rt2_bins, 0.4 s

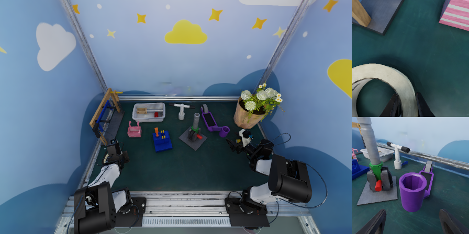R 331 -283 137, 80 58 -14, 59 -81 4, 70. L 255 388 35, 59 25 -77, 39 -92 0, 25. Camera -142 54 870, 65 0 -76, 0 -100 0

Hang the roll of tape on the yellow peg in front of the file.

0 128 128 128 128 128 128 65 155 93 164 152 146 111 255
